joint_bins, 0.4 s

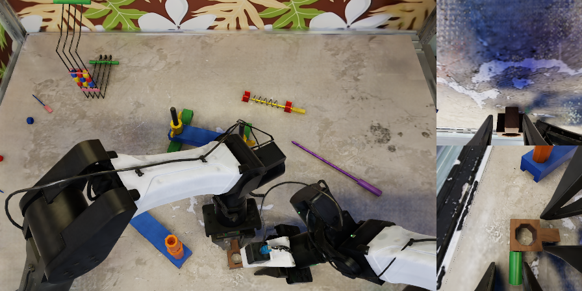R joints 39 78 16 0 -38 -50, 112 -76 15, -11 70 -71, 99 16 0, 27. L joints -57 123 86 -62 19 -64, 151 -24 21, -37 -5 -93, 15 -99 -1, 32. Camera -6 -5 720, 48 1 -88, 1 -100 -1

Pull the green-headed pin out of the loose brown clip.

128 128 128 128 128 128 75 128 128 129 128 128 128 87
